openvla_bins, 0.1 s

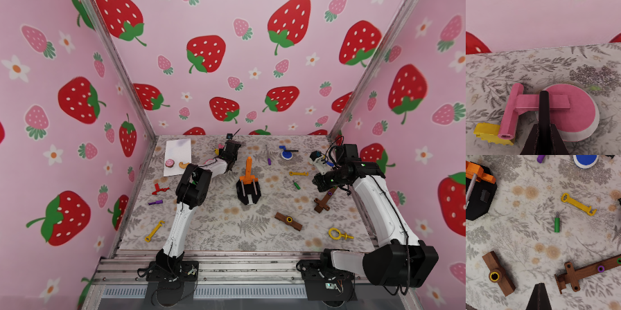R 343 112 785, -22 26 94, 89 -33 30, 0. L -33 -29 1100, -7 -33 94, 99 7 10, 12. Camera 886, -1 -63 -78

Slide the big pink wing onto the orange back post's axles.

128 128 128 128 128 128 0 126 127 116 132 137 119 0
